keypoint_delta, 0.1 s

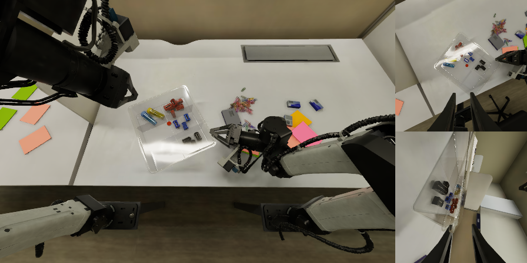R 54 468 204, -93 20 32, -24 -97 -9, 33. L -158 261 213, 19 90 39, 90 0 -44, 25. Camera 554, -1 91 41, 100 1 0

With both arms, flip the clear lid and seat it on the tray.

R517496507505501513506491519
